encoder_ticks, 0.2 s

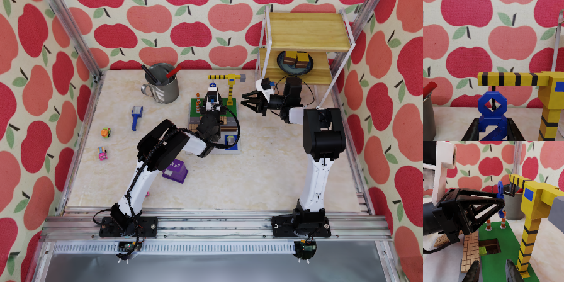R joints 2 121 70 33 -77 -19, 457 -122 159, 18 98 -8, 98 -18 0, 28. L joints -43 134 71 79 -43 9, 486 3 176, 98 0 19, -1 -100 2, 29. Camera -177 -2 968, 48 1 -87, 0 -100 -1
2075,3429,2840,2419,1177,1833,28,1557,3575,2854,2942,1564,2155,29

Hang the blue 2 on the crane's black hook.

2075,3429,2840,2419,1177,1833,28,1564,3591,2875,2917,1571,2151,18
